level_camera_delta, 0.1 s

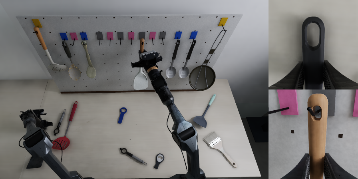R 52 722 703, -33 5 94, 94 4 33, 19. L -579 1167 445, -4 100 6, 99 3 11, 25. Camera 1181, 1 84 54, 100 -1 0

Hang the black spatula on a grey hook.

R500502501500500500481 L499496501500500500475
